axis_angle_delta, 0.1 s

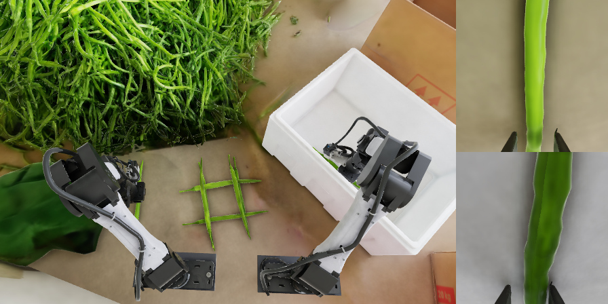R 344 -384 41, -3 1 -100, 76 -65 -3, 29. L 236 371 25, -3 -2 -100, 10 -100 1, 29. Camera 46 23 1030, 35 2 -94, 3 -100 -1

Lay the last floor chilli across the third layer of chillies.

right position: 0.5 0.0 -0.4; rotation: 0.08 -0.32 -0.95 1.1; gripper: 3.0
left position: 0.4 0.2 -1.1; rotation: 0.25 -0.92 -0.31 0.8; gripper: 2.9
